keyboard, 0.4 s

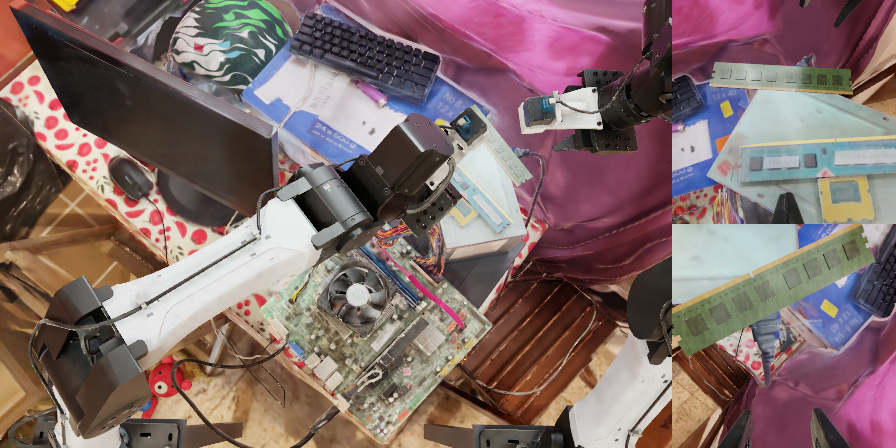R 299 702 357, -34 93 13, -9 -17 98, 36. L 134 689 285, 58 70 43, 60 0 -80, 0. Camera 1207, 0 95 31, 100 0 0

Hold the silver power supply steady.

R> a1 f4 w4 q2 x1 L> f1
